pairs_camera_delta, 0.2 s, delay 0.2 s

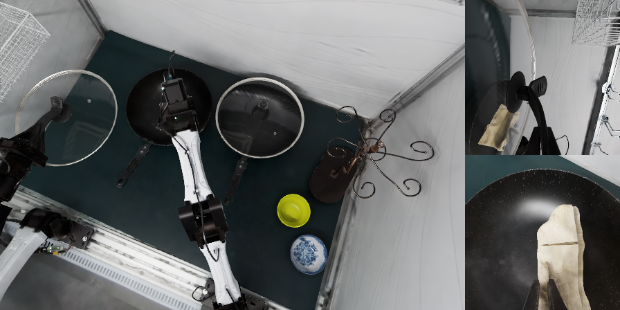R -189 -166 884, -30 -35 89, 94 -26 21, 9. L -513 -70 701, 18 -88 45, -1 -46 -89, 5. Camera 939, 0 -30 -95

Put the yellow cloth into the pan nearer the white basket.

R: position x=-60 y=+11 z=+26 rotation rx=-3.2 ry=-8.9 rz=+3.1 grip=-9 | L: position x=+0 y=-5 z=-12 rotation rx=+2.8 ry=+0.7 rz=-0.2 grip=-5
